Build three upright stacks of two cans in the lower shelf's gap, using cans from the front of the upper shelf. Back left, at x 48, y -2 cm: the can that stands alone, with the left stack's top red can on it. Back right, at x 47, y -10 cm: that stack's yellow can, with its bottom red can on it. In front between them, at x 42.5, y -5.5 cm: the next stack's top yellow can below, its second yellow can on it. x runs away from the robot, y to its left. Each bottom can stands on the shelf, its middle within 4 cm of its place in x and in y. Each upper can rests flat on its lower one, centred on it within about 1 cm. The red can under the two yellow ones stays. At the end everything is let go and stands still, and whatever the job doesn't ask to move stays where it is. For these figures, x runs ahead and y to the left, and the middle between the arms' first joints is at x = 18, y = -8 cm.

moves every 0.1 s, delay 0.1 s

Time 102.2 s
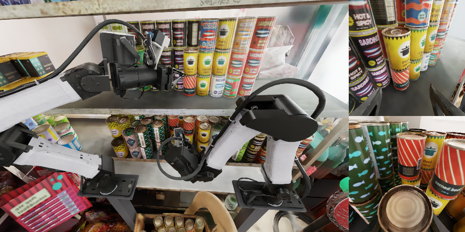C537 R496616360487522597599497514053 L499537365572521566567504426065

R507515517501511502490 L501497510497498500500
R508515514501510501490 L500497508497498500500
R508512511501508500490 L500496506
R508511509502507500490 L499496506498498500500
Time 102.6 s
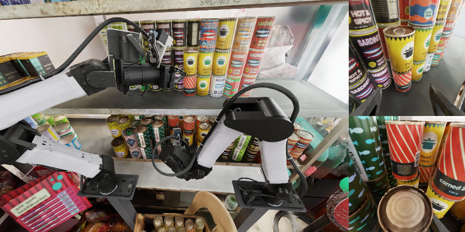C537 R495620365493522597600500507053 L500538367571523567568504427065

R509510507502505499490 L499497507
R509511507501505499490 L500497508498498500500
R509511507501504498490 L500497508498498500500
R509511507501504498490 L500497507498497500500
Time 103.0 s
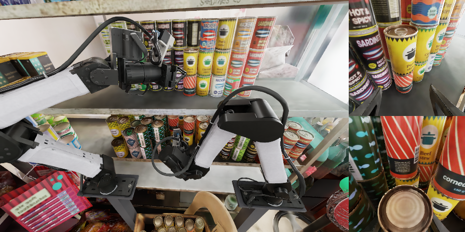C537 R496622366495522597600501505053 L501538369570525567568504427065

R508510506501503497490 L499497505
R508508504501503496490 L498496504
R508506503501503496490 L496496504
R508505502500503497490 L496495503
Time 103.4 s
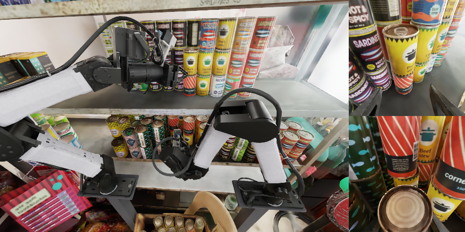C537 R496623367495521598600501504053 L502539370570526567568503427065

R508504502501503497490 L496496503
R508504502501503497490 L496495503
R507504502501503498490 L497496503
R506503502 L497498503
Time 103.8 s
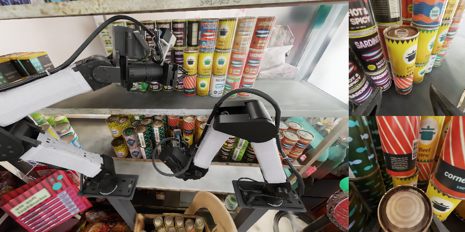C537 R496624367497521598600500503053 L502537370570526567569503427065

R504501501 L498500502
R503501500 L499501502
R502501500
hold
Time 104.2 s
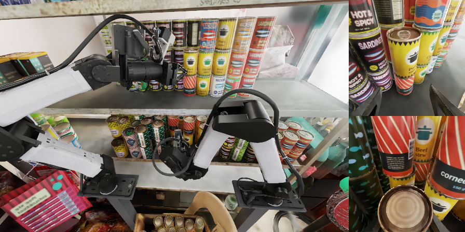C537 R497624368499520598600499502053 L502537370569526567569502428065

hold
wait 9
R501501499499499500520 L501500501500501500495
R500501499499499500520 L502500502500501501495
R500500499500500500514 L504500503
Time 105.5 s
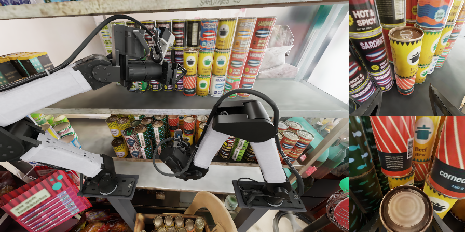C537 R498624368499520598600499502071 L501538371568526568570502429061

L506499503
R499497493 L507498504
R498493487 L509497505
R497485478 L511495507501503499500
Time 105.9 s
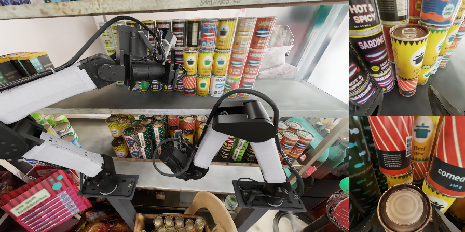C537 R499626367501521598600494500072 L503539374567528569571503430061

R493474470501499506500 L513494508501504498500
R493464465502497511500 L514495508501504499500
R494460464502496514500 L515495507501504499500
R495466473502497514500 L513495504502504499500
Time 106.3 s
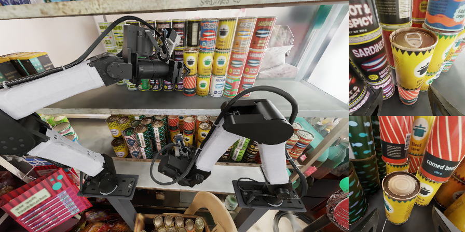C537 R501621357499522597599488504072 L506539378567528569571502430061

R504469475501493512500 L511494504502504499500
R514471476500488509500 L510494504502504499500
R519473475500486504500 L510494504502504499500
R518473474500485498500 L511495503502504500500
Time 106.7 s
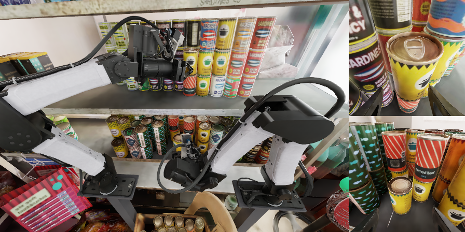C537 R506611349488520597599503512072 L509539380568528568570501429061

R516474474499484495500 L510495503502503500500
R514474475499485496500 L509495503502503500500
R513472476498486497500 L508495503
R514472476498487497500 L507495503
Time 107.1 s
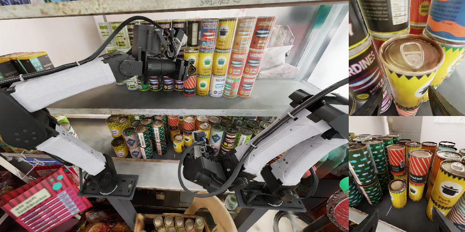C537 R513602342476521595597499525072 L511539381568529567570502428061

R512472477497489499500 L507495503
R512470477497490502500 L506495502
R508468477496491505500 L505495502
R504463479495492509500 L504494501
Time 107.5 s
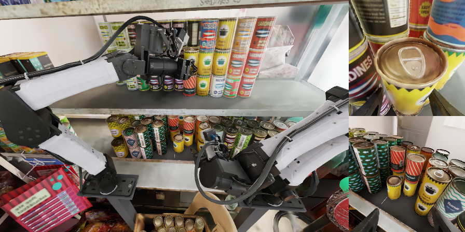C537 R521596336468524592593489536072 L512539382569529567570502428061

R498471485495495511500 L504494500
R498476487495496510500 L503494500
R500478488497496506500 L503495499
R501476487497495507500 L503495499
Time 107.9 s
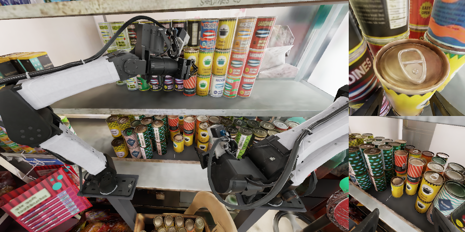C537 R523590333463525589591492540072 L513539383569529567569502428061

R500476489496496508500 L503495499
R500478490497497507500 L502496499
R499481491497498506500 L502497499
R498482492497498506500 L501499499
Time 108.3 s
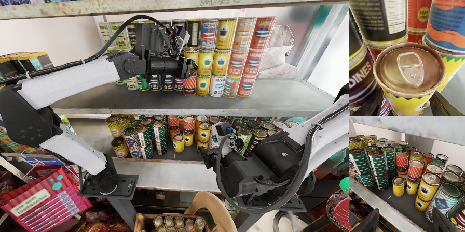C537 R525587331460526588590493543072 L513538383569527567569503427061

R498482492498498507500
R499482492498497506500
R499482492498497505500
R498483494498498505500
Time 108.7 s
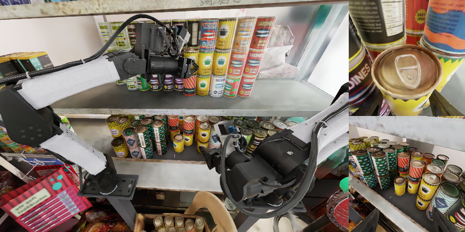C537 R525585329458527587589495544072 L513538383570527566568503427061

R497486495498499505500
R497488496499499505500
R496488495499499504500
R497489496500498503500
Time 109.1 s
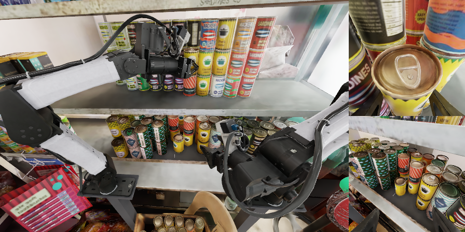C537 R526584329458527587590497544072 L513538383570527566568503427061

R496489496500498504500
R497491497500499503500
R498493498
R499496499
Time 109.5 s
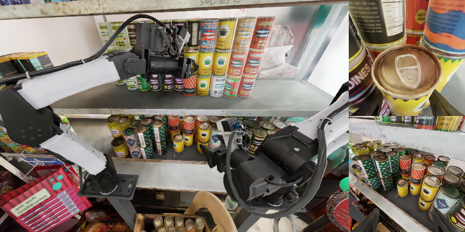C537 R525581328456526586589500545072 L513538383570527566568503427061

hold
hold
hold
L500500500500499500479
L500500500500499500479
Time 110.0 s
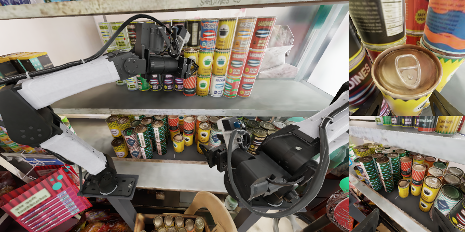C537 R525581328456525586589500545072 L513538383570527566568503427057

L500500500500499500487
L500500500500500500487
L500496499500500500487
L499491499
L491490491
L483488483
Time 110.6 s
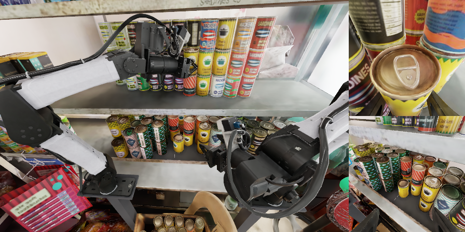C537 R525581328456525586589500545072 L513538382570528566568503427053

L478489471500499498490
L475490462501498498490
L476493458501497497490
L481495474501496498490
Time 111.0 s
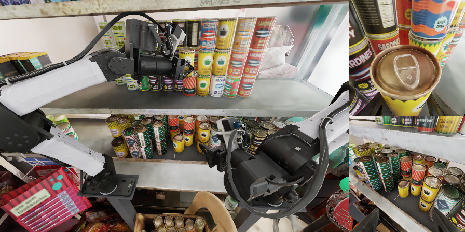C537 R525581328456525586589500545072 L507536371571528564566503425053

L481498477500494498490
L482501472500494499490
L480503464500494499490
L481497475501493497490
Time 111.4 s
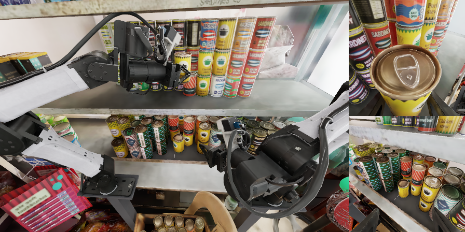C537 R525581328456525586589500545072 L504537359571529564566504425053

L478497478501491497490
L478501474500491498490
L478503470500491499490
L477505472500489497490
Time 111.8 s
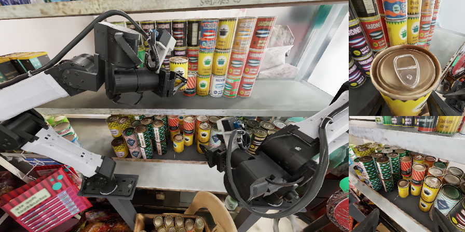C537 R525581328456525586589500545072 L500538346571529565566505425053

L476508474500487496490
L477509478500487495490
L480516486501485494490
L484523491501484493490
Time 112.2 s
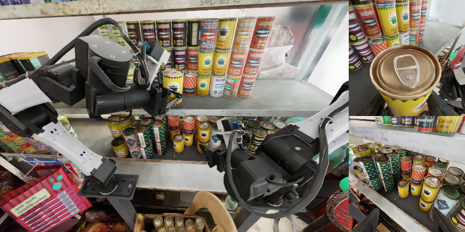C537 R525581328456525586589500545072 L496542334568529567569506427053

L488532491501485495490
L491522495501487494490
L495522500500488491490
L496525504500489490490
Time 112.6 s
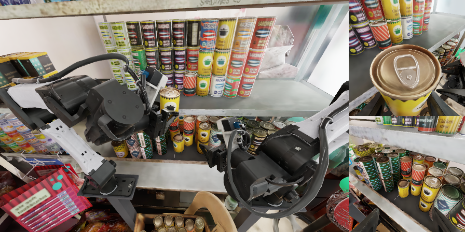C537 R525581328456525586589500545072 L494554331561530573575507434053

L497535504501490493490
L498525504502492495490
L499526504502492495490
L500529504503492495490
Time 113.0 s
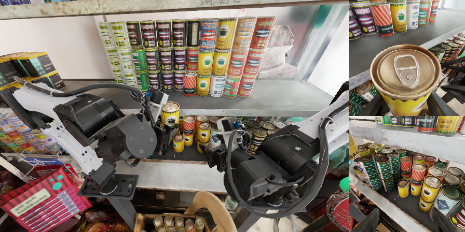C537 R525581328456525586589500545072 L494565331557530576579504439053

L499536504504491497490
L499527504504493497490
L499525505503493495490
L499527506504492495490
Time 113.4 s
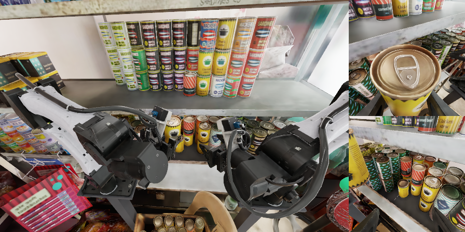C537 R525581328456525586589500545072 L495578331554530579582503443053

L499535507505491497490
L498527507505492497490
L497524513504491496490
L498524518504489495490
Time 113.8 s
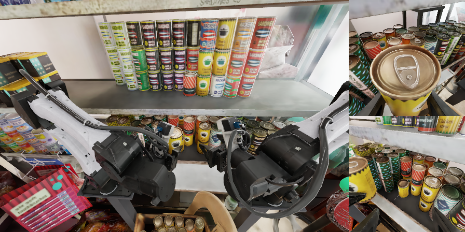C537 R525581328456525586589500545072 L496590331549531582585503448053

L497531523506487497490
L496523519506490499490
L494516522506490499490
L495509524506489498490
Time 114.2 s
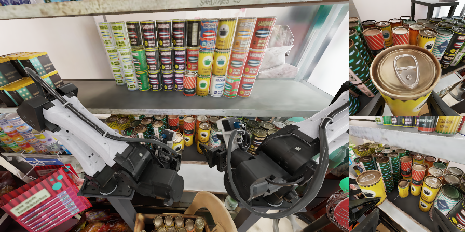C537 R525581328456525586589500545072 L497600337541531586590501457053

L494510526507489501490
L493509523507491502490
L493505520507492503490
L493502515507494504490
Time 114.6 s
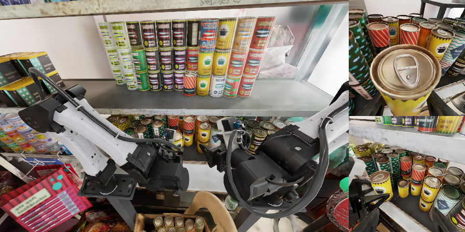C537 R525581328456525586589500545072 L497605343533530589594499466053

L494501513507495504490
L494500512507495503490
L493500513507495504490
L493500513506495503490
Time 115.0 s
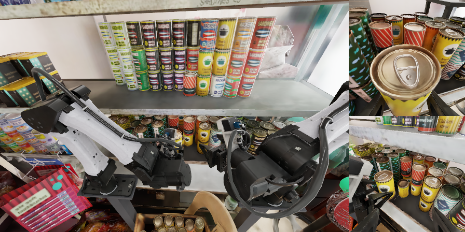C537 R525581328456525586589500545072 L497607346529530591595499469053

L492499513506495503490
L492499512506495504490
L493499508506496504490
L494498506506497503490
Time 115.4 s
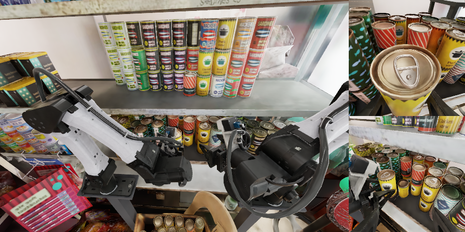C537 R525581328456525586589500545072 L497608349526530592596500472053

L495496504506498502490
L494495504506498502490
L493496505506498503490
L493496505506498503490
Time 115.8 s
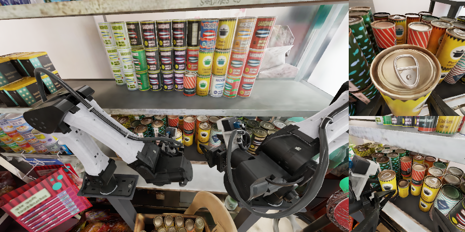C537 R525581328456525586589500545072 L497608349526529592596501472053

L495495504505498502490
L497496503504498501490
L498497502
hold
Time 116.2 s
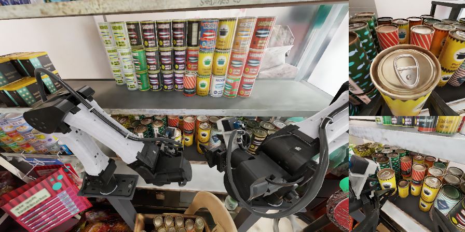C537 R525581328456525586589500545072 L496607350524526594597503474053

hold
hold
hold
hold
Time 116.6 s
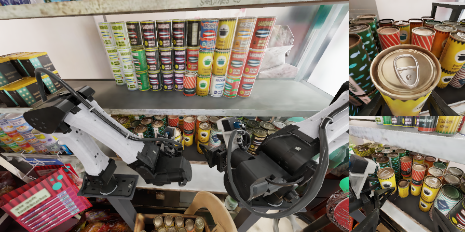C537 R525581328456525586589500545072 L496607350524525594597504474053

hold
hold
L501500502
L502500505
L503501513
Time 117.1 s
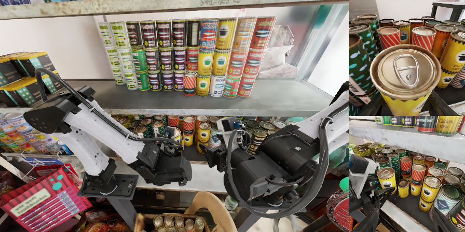C537 R525581328456525586589500545072 L496606351523525594597502475053

L502502518
L503502525499503507490
L505501526499504508490
L507502522499505509490
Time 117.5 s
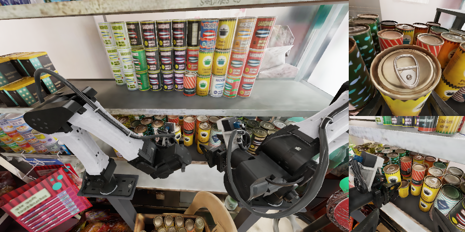C537 R525581328456525586589500545072 L497606360521523595598496480053

L508506517499507510490
L509509512499507508490
L509513510498507508490
L509512507498507507490
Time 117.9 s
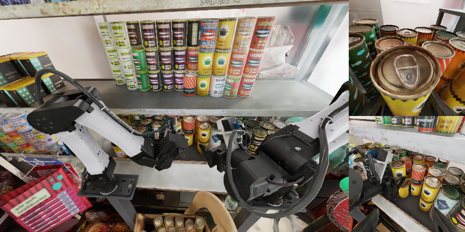C537 R525581328456525586589500545072 L498607366520523595598500479053

L508509504498506504490
L508509500498506503490
L507511498498506502490
L506512498498505501490
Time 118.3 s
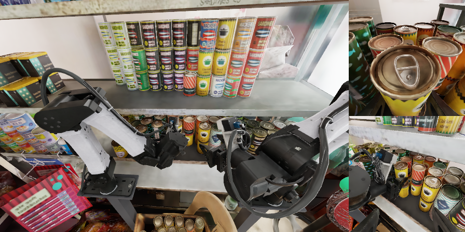C537 R525581328456525586589500545072 L499609368521524595597503478053

L505512498498505501490
L506509498498504501490
L506506498498504500490
L506504498498504500490
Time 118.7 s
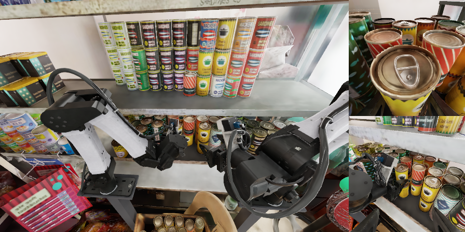C537 R525581328456525586589500545072 L499611368521524595597504478053

L506504498498504500490
L506504498498504500490
L506504498498504500490
L506504498498504500490
L505504498498504500490
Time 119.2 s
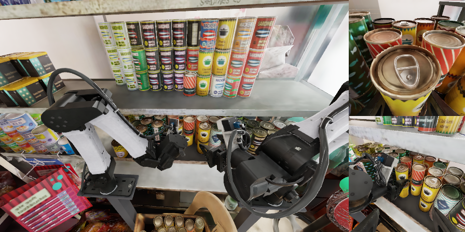C537 R525581328456525586589500545072 L499611368521524595597503477053

L504504498498504501490
L502504498499503501490
L501503498
L500504499
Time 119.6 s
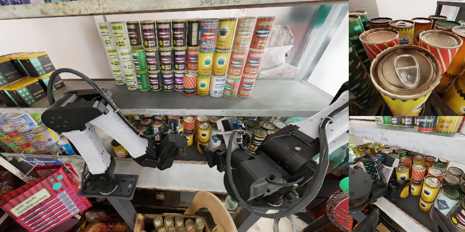C537 R525581328456525586589500545072 L500611368523525594597503476053

L500503499
L500503499
L500502499499501501520
L500502499499501501520
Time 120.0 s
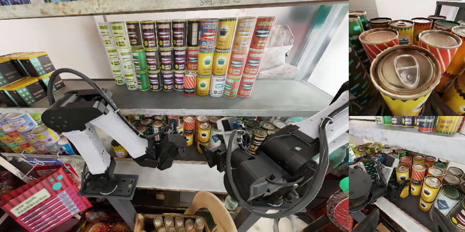C537 R525581328456525586589500545072 L500611367524525594597503474059

L499499499500500500514
L498494501
L497492494502497499500
L497489487502497499500
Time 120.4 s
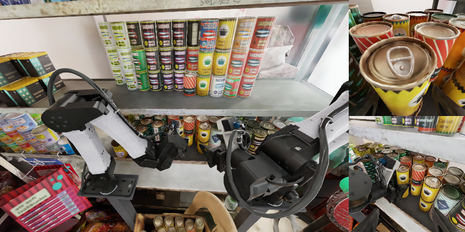C537 R525581328456525586589500545072 L500614367526529592596507471072

L495482477502496496500
L494471472503494490500
L495463470505493484500
L497460471505493480500
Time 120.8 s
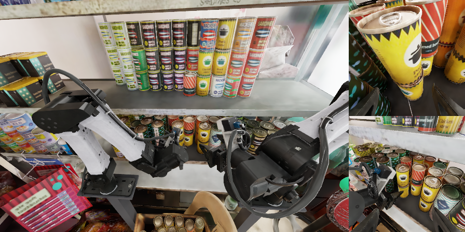C537 R525581328456525586589500545072 L496617356525534591592520467072

L499464482505493479500
L502465484504493476500
L500468484505494480500
L502469483504496480500
